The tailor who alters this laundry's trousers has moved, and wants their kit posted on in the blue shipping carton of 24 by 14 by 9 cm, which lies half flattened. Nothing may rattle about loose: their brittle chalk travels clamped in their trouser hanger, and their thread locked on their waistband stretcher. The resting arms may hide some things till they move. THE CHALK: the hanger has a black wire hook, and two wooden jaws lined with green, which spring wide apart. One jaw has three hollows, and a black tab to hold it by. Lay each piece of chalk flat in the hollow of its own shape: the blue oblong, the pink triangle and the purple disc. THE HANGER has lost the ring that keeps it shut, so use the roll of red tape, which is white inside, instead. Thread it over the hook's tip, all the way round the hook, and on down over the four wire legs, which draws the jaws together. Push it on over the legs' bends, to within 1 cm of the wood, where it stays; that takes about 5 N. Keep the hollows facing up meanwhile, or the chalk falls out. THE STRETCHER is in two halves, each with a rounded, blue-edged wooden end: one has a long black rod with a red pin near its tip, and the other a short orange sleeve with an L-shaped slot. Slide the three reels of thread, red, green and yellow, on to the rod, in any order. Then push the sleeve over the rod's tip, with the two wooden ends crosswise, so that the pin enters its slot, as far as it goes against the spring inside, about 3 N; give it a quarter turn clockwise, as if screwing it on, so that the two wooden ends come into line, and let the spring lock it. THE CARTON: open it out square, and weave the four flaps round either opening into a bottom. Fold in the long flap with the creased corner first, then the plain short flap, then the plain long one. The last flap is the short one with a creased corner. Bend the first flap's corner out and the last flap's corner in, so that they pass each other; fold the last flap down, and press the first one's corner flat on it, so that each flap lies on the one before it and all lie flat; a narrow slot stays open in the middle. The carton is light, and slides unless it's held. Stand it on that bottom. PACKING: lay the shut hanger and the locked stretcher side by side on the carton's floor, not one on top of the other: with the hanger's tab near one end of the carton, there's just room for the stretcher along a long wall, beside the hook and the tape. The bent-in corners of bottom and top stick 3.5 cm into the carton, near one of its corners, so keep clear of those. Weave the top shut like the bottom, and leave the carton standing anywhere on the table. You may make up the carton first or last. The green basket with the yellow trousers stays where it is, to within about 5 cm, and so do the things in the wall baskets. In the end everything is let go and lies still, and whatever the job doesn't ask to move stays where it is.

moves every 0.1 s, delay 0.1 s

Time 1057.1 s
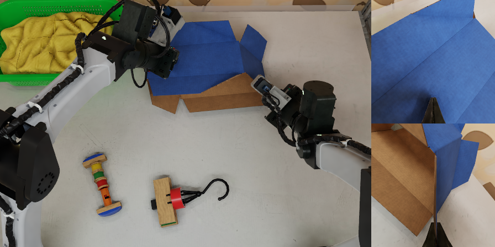C567 R550691354467552579566454559003 L493676369551576540578479441000

R485498489498500522499 L503493499498502501500
R484499489498501526499 L505493499498502501500
R483500489498501529499 L506493499498503501500
R482501489498502532499 L507494499498502502500
R482502488498502532499 L508497498497502502500
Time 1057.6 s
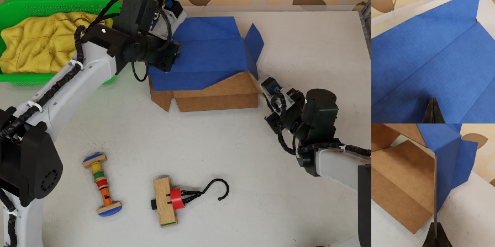C567 R548691352460544581578469555003 L495673371552575540577479440000

R482503487497501531499 L508500496497502503500
R482503487497501530499 L507503495497502503500
R483504487497500527499 L505506495497502503500
R483504486497499525499 L504508495496501503500
R483503487496498516499 L496518493494501505500
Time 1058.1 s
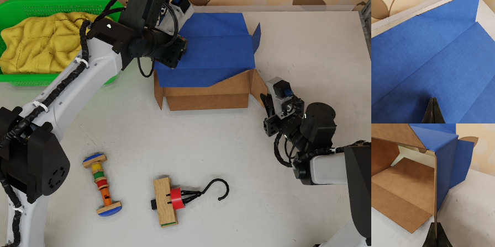C567 R546691352455529584587493549002 L499670371554575539575479438000

R483501488496497508499 L490525492492500506500
R483501488496496502499 L485530491490499508500
R484501489497496501499 L486531490490500508500
R485501489497496501499 L486536488489500508500
R486501489497496501499 L486539487488500509500
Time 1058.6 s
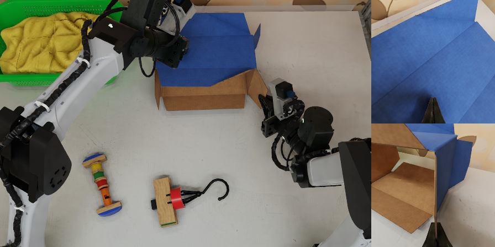C567 R545691351455527585588499547003 L499670371554575539575479437000

R486501489497495501499 L486542486487499509500
R486501489497495501499 L485545486487499510500
R486502489497495501499 L485547485486499510500
R486502489497495501499 L484550484485499510500
R486502489497495501499 L484553483485499511500
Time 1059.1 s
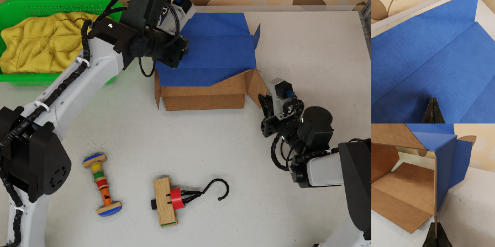C567 R545691351455527585588499547003 L499670371554574539575479437000

R486502489498495501540 L484553483485499511500
R486502489498495501540 L483553483485499511500
R488501489498495500530 L483552482484499512500
R493502491498497500506 L483552481484499512500
R494502491 L482552481484499512500
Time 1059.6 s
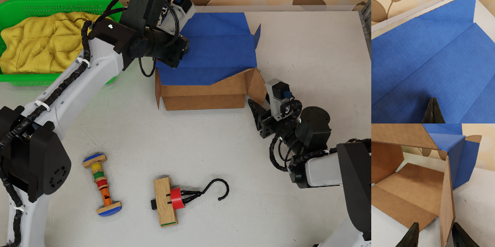C567 R542691350452527584587501549044 L500670372555573540574478437000

R495501492 L482552482484499512500
R495500492 L482552482484499512500
R495500492 L482552481484499512500
R495500492 L482552481484499512500
R495500492 L482552481484499512500
R495500492 L482552482484499512500
R496500493 L482552481484499512500
R496500494 L482552481484499512500
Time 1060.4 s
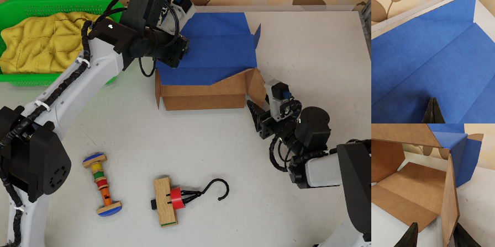C567 R542692350452528583587501550046 L500670372555573540574478437000

R496500494 L482552482484499512500
R497500494 L482552481484499512500
R497500494 L482552482484499512500
R496500494 L482552481484499512500
R497500494 L482552481484499512500
R497500494 L482552481484499512500
R497500494 L482552481484499512500
R497500494 L482552482484499512500
R497500494 L482552482484499512500
R497499495 L482552481484499512500
R497500497 L482552482484499512500
R499500499 L482552482484499512500
L482552481484499512500
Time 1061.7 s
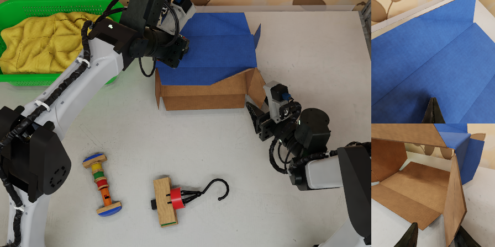C567 R541691349451528582586502551046 L500670372555573540574478437000

L482552481484499512500
L482552481484499512500
R501499500505498494500 L482552481484499512500
R502496501510496488500 L482552481484499512500
R503494501514495483505 L482552481484499512500
R505492502517494481505 L482552481484499512500
R505490503519493480506 L482552482484499512500
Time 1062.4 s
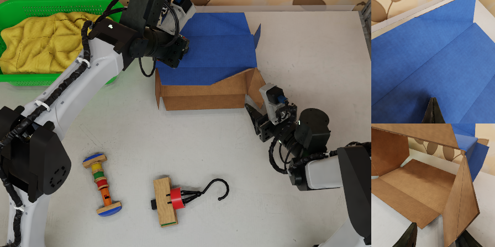C567 R541692348450528582583489555049 L500670372555573540574478437000

R506488504521493479500 L482552481484499512500
R507488505521493479500 L482552481484499512500
R507490505521493479500 L482552481484499512500
R506491505521493479505 L482552481484499512500
R506492505521493479505 L482552482484499512500
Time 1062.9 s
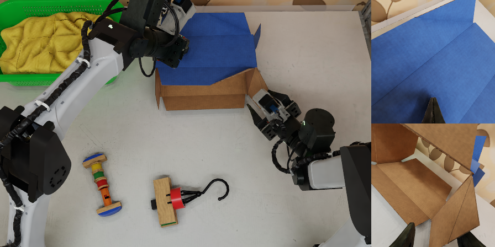C567 R542688349447522582569454556055 L500670372555573540574478437000

R506493505520494479505 L482552482484499512500
R506493505520494479500 L482552481484499512500
R506493506520494478500 L482552481484499512500
R506494506519494478500 L482552481484499512500
R504496506517495476500 L482552482484499512500
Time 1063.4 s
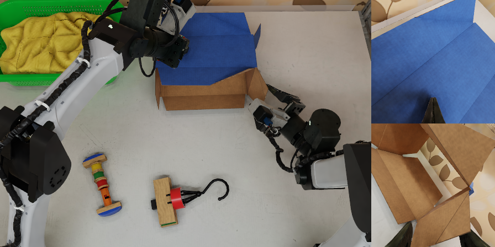C567 R543686349445518582551430550059 L500670372555573540574478437000

R502496506515496475500 L482552482484499512500
R501497505513497474500 L482552482484498512500
R501497504511498473500 L482552481484498512500
R501497505510499473496 L482552481484499512500
R499500505509500472500 L482552482484499512500
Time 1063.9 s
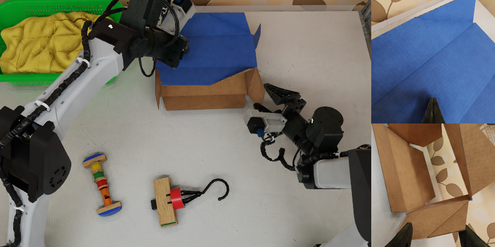C567 R544684349446521581521410538059 L500670372555573540574478437000

R499502505509500472494 L482552481484498513500
R500504504509501472500 L482552481484498513500
R500504505511502473493 L482552481484499513500
R500505506513503474494 L482552481483499512500
R500506508513504476489 L482552481483499512500
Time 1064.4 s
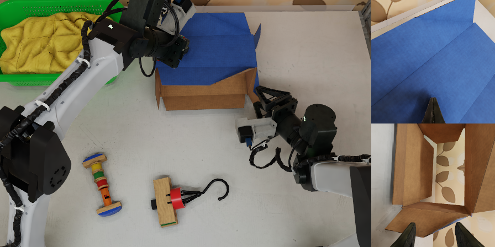C567 R541685348450527582493404527050 L500670372555573540574478437000

R501507508513504478492 L482552481484499512500
R502509511509505486487 L482552482484498513500
R502512513504505494490 L482552481484498513500
R508506502501505498495 L482552481484499512500
R513499492501504500500 L482552481483499512500
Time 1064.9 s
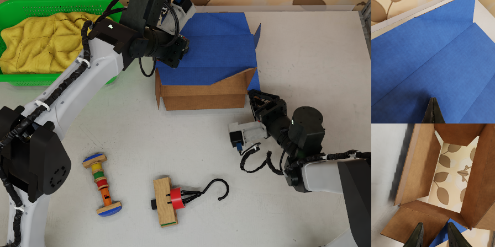C567 R539687349454527584474405517032 L500670372555573540574478437000

R517493482501504500500 L482552481483499512500
R518489477501503501500 L482552481484498513500
R513484485499506507500 L482552481484499513500
R507486491495509514500 L482552481484499513500
R501489498491512520494 L482552481483499512500
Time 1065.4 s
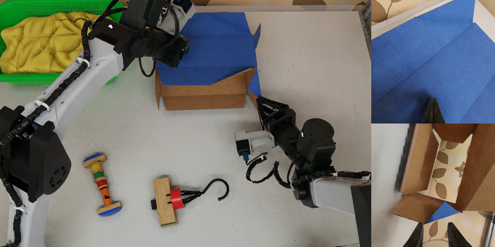C567 R543683342456525587477404516032 L500670372555573540574478437000

R499492501488514523494 L482552481483499512500
R499493503487515524493 L482552481484499512500
R500491506487517525500 L482552481484498513500
R501488509487518525494 L482552481484498513500
R501484511488518526500 L482552481484498512500
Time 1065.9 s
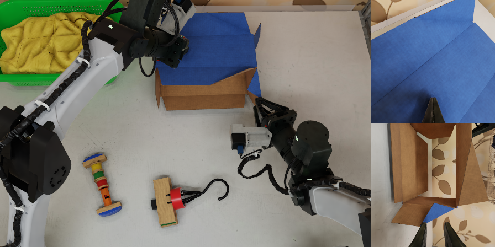C567 R540679341461525588503404529022 L500670372555573540574478437000

R501481511489519526494 L482552481483499512500
R502482511489519526500 L482552481483499512500
R501483510489518526494 L482552481483499512500
R502484510489519526495 L482552481484498513500
R501484509489519526495 L482552481484498513500
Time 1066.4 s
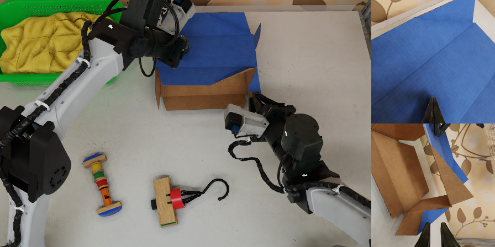C567 R537673342468527591535414538014 L500670372555573540574478436000

R501482509489519526500 L482552481484498513500
R501481509490519526500 L482552481483499512500
R502481509490519526500 L482552481483499512500
R501482508490518526491 L482552481483499512500
R501482508490518526491 L482552481484498513500
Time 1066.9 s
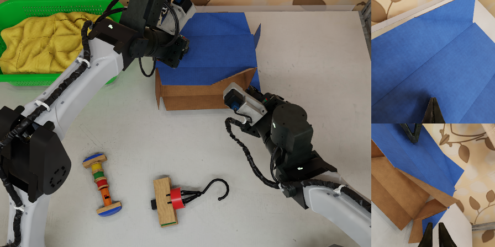C567 R534667344476532592565436540001 L500670372555573540574478436000

R503485506493515520500 L482552481484498513500
R504489505496511513500 L482552481484498513500
R506493504498508507500 L482552481483499512500
R505493505500506504500 L482552481483499512500
R504490506502505504500 L482552481483499512500
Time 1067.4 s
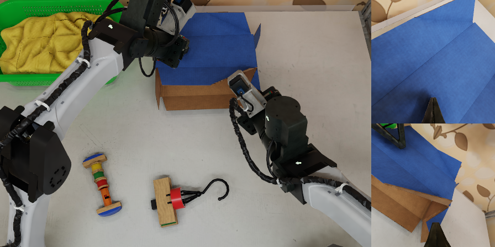C567 R534667344480537591577449538000 L500670372555573540574478436000

R503488506503505503500 L482552481484498513500
R503488506503504503500 L482552481484498513500
R503487506503504503500 L482552481484498513500
R502487506503504503500 L482552481483499512500
R502488506503504503500 L482552481483499512500
R502487506503504503500 L482552481483499512500
R502488506503504503500 L482552481484498513500
R502488506503504502500 L482552481484498513500
R502487506503504502500 L482552481484498513500
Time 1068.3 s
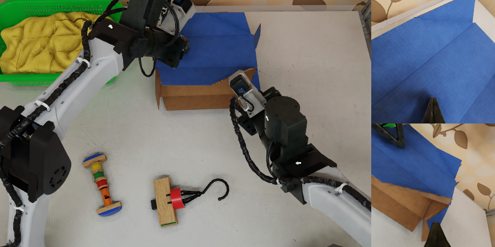C567 R534667344480537591578449537000 L500670372555573540574478436000

R502487506503504502500 L482552481483499512500
R502488506503504502500 L482552481483499512500
R502487506503504503500 L482552481483499512500
R502487506503504503500 L482552481484498513500
R503487506503504503500 L482552481484498513500
R503487506503503502500 L482552481483498513500
R502487506503503502500 L482552481483499512500
R502487506503503502500 L482552481483499512500
R502487507503503502500 L482552481483499512500
R502487507503503502500 L482552481484498513500
R502487507503503502500 L482552481484498513500
R502487514502505509500 L482552481484498513500
R501488522501507516500 L482552481483499512500
R499489527500507517500 L482552481483499512500
R497492529499506516500 L482552481483499512500
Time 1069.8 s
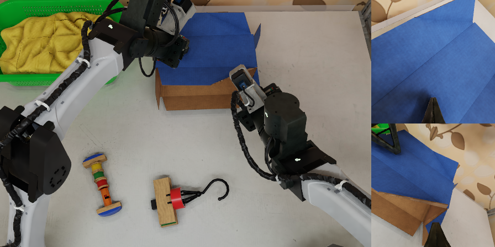C567 R533665346481536591582454535000 L500670372555573540574478436000

R494490528500504511500 L482552481484498513500
R492488528502503508500 L482552481484498513500
R491494526502502505500 L482552481484498513500
R491499526501502504500 L482552481483499512500
R494499520501502503500 L482552481483499512500
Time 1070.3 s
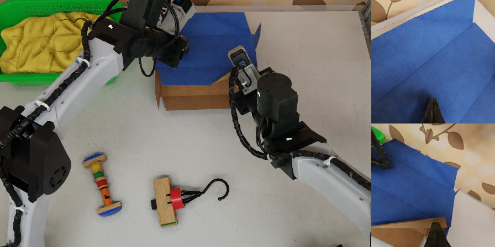C567 R530664355481536591587462533000 L500670372555573540574478436000

R497498514502502503500 L482552481483499512500
R493491498503502503500 L482552481484498513500
R487487486503502504500 L482552481484498513500
R477485480501504510500 L482552481483498513500
R474486478500506515500 L482552481483499512500
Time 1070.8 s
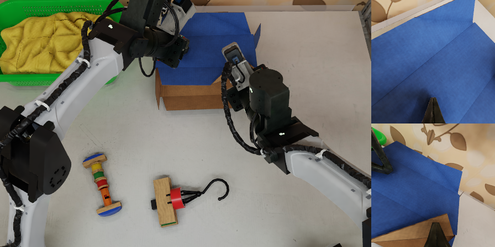C567 R526663355480535591587464533000 L500670372555573540574478436000

R477493483497510520500 L482552481483499512500
R481500489495513522500 L482552481484499512500
R491500495496512517500 L482552481484498513500
R492500500497512518500 L482552481484498513500
R492499504497512519500 L482552481484498513500
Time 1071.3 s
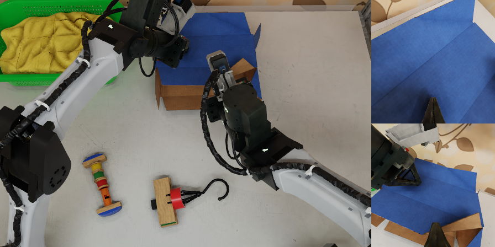C567 R515660348477534591594483530000 L500670372555573540574478436000

R491499505498510517500 L482552481483499512500
R491501508498510517500 L482552481483499512500
R493501510498510517500 L482552481483499512500
R492501511499510517500 L482552481484498513500
R494498509501508514500 L482552481484498513500
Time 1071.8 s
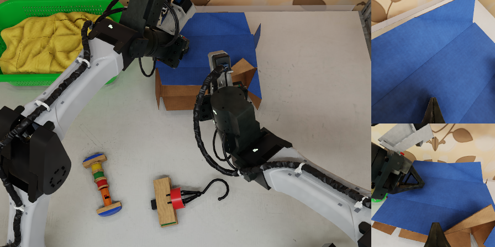C567 R511662348479535591598502521000 L500670372555573540574478436000

R494496509501507514500 L482552481483498513500
R494495510502507514500 L482552481483499512500
R493496511501508515500 L482552481483499512500
R492497511501507515500 L482552481483499512500
R494496510502506512500 L482552481484498513500
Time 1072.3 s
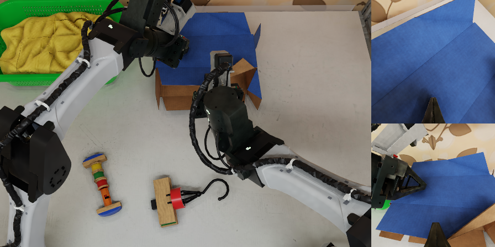C567 R509663349480534592597516516000 L500670372555573540574478436000

R497494509503505508500 L482552481484498513500
R498493508503504505500 L482552481484498513500
R498493507503504504500 L482552481483499512500
R498493507503503503500 L482552481483499512500
R498494506503503503500 L482552481483499512500
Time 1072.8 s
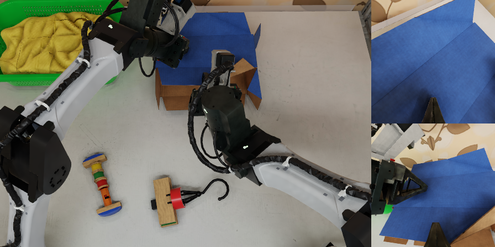C567 R508663350480534592597522513000 L500670372555573540574478436000

R499495506503503502500 L482552481484498513500
R499495506503503502500 L482552481484498513500
R499495506503503502500 L482552481484498513500
R499495506503503502500 L482552481483499512500
R499495506503503502500 L482552481483499512500
R499495506502503502500 L482552481483499512500
R499496504502502502500 L482552481484498513500
R500497502 L482552481484498513500
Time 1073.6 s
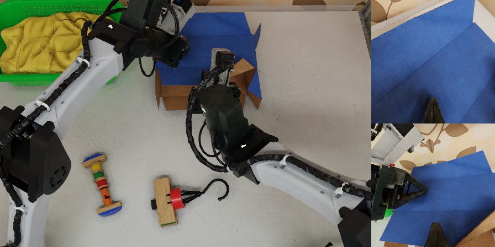C567 R508662351481532593597523511000 L500670372555573540574478436000

L482552481484498513500
L482552481483499512500
L482552481483499512500
R500502500 L482552481483499512500
R500502500 L482552481484498513500
R500502500 L482552481484498513500
R500502500 L482552481484498513500
R500502500 L482552481483499512500
R500502500 L482552481483499512500
L482552481483499512500
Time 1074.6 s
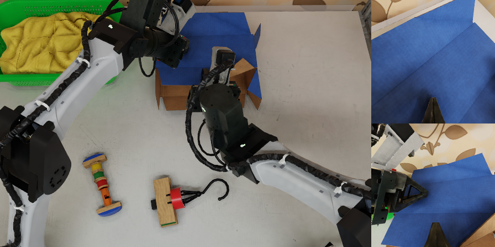C567 R508661352482530593596524511000 L500670372555573540574478436000

L482552481484498513500
L482552481484498513500
L482552481484498513500
R500513497498502506500 L482552481483499512500
R499525494497505513500 L482552481483499512500
R500539495496506515500 L482552481483499512500
R502548495495506515500 L482552481484498513500
R504544507496506515500 L482552481484498513500
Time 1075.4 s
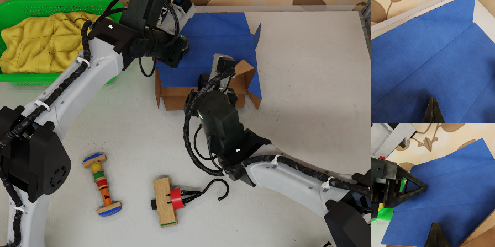C567 R507670351482531593593536506000 L500670372555573540574478436000

R504538516497505516500 L482552481484498513500
R504529527497505515500 L482552481483499512500
R504521535497504515500 L482552481483499512500
R503510527498502511500 L482552481483499512500
R502502516499500507500 L482552481484498513500
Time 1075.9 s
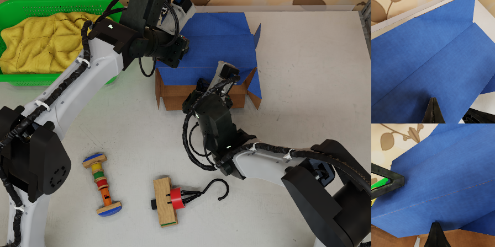C567 R506681358484531594587550498000 L500670372555573540574478436000

R499504491498502508500 L482552481484498513500
R495507476498504512500 L482552481483498513500
R494510466497506514500 L482552480483499512500
R487512461497507515500 L483552480483499512500
R483506465498510517500 L483552480483499512500
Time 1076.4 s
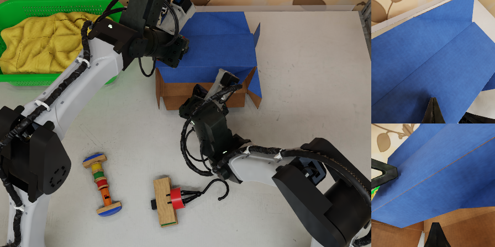C567 R503686353483533593580559494000 L500670372555573540574478437000

R484501470500511517500 L482552481483498513500
R482505474499512516500 L482552481483498513500
R480511478498513515500 L482552481483498513500
R478516481497513514500 L482552481483499512500
R473516488496513515500 L483552480483499512500
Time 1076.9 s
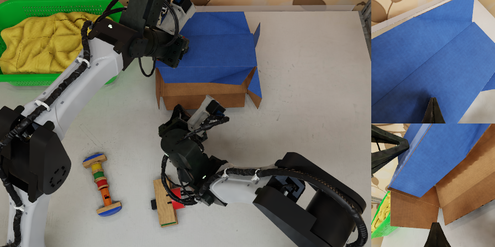C567 R491686341484530594564575487000 L500670372555573540574478437000

R472515492496514516500 L483552481483499512500
R481514497496513512500 L482552481483498513500
R480516500495513512500 L482552481483498513500
R479517502495514512500 L482552481483499513500
R484515503495512508500 L482552481483499512500
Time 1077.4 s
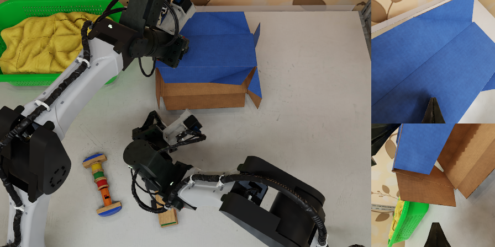C567 R476688339489528595542589479000 L500670372555573540574478437000

R498514511495508502500 L482552481483499512500
R512511521496505496500 L482552481483498513500
R518509528497504494500 L482552481484498513500
R522508533497503493500 L482552481483498513500
R528509521496500493500 L482552481483499512500
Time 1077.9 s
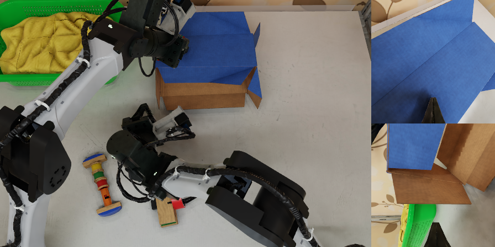C567 R474688347496527596530592475000 L500670372555573540574478437000

R531510509496498493500 L483552480483499512500
R534510506496497494500 L483552481483499512500
R537504509498497495500 L482552481484498513500
R532495521500498497500 L482552481483498513500
R528493528 L482552481483498513500
